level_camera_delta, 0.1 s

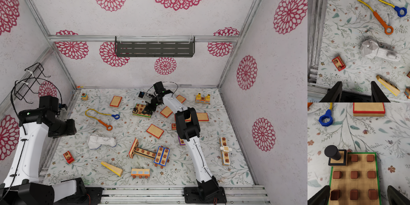R -72 842 652, -69 70 17, 21 -2 98, 91. L -416 666 366, -6 95 29, 98 0 20, 45. Camera 890, -1 77 63, 100 1 0

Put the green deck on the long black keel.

R487509495497500499501 L500500500500500500501
